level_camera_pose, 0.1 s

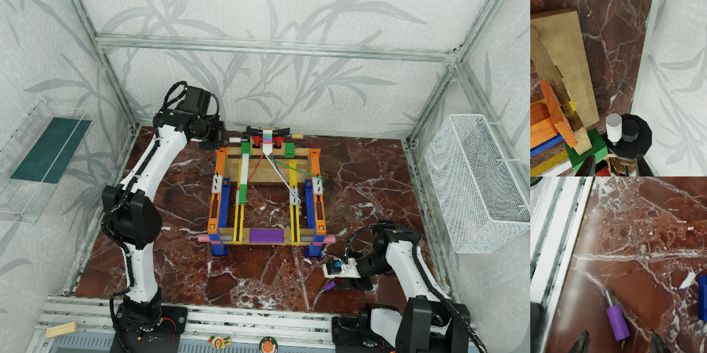R 207 894 266, -61 79 -7, -12 -1 99, 42. L -126 730 660, 37 78 51, 1 -55 84, 28. Camera 967, 0 82 57, 100 0 0
R552723316439579493488499599042 L468683415537578551501445584028

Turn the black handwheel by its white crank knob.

R552723316439579493488499599043 L469683415538578550501445584027
